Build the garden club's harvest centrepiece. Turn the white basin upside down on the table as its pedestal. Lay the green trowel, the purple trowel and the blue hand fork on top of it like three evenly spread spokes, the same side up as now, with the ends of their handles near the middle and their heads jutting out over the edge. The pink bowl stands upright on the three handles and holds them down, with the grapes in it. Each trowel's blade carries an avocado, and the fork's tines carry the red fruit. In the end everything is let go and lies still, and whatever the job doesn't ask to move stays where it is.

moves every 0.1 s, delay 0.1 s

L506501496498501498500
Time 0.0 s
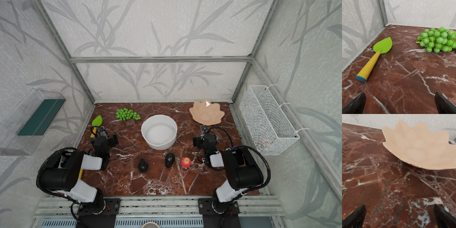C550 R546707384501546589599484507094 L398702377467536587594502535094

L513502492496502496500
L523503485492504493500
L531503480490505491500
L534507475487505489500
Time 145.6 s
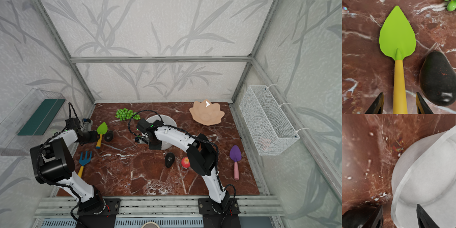C550 R475705358499596527505473596047 L380707377508586551598483513044

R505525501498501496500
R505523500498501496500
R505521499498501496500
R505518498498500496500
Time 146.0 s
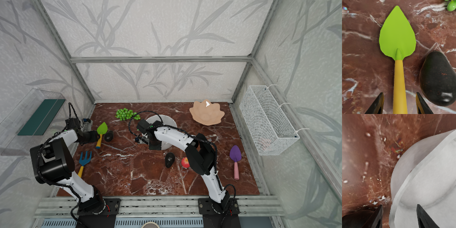C550 R475707359499596527505473596047 L380707377508586551598483513044

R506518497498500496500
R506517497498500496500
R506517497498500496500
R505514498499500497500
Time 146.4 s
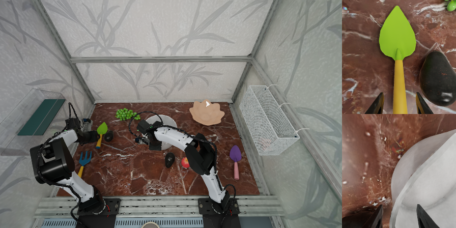C550 R475709359500597526505474596047 L380707377508586551598483513044

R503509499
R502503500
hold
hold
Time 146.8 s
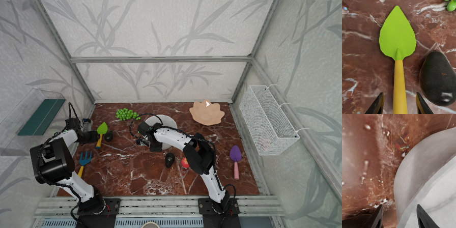C550 R476712358502597525504475597047 L380707377508586551598483513044

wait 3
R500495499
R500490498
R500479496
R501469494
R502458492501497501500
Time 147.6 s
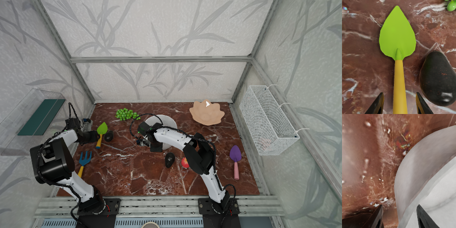C550 R477712358503597524504475597047 L380707377508586551598483513044

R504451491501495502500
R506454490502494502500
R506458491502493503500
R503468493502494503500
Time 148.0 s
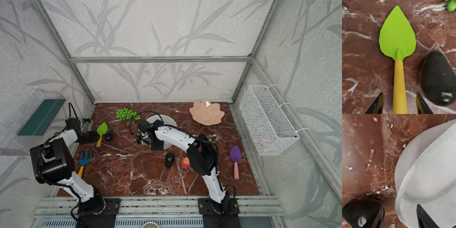C550 R479704356504597524501476597047 L380707377508586551598483513044

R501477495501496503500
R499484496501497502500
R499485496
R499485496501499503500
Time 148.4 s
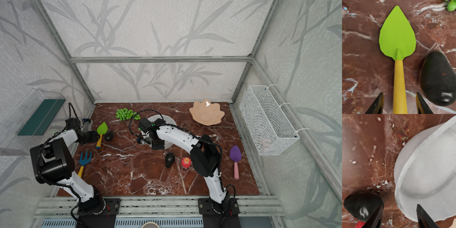C550 R480701356503597525497475597047 L380707377508586551598483513044

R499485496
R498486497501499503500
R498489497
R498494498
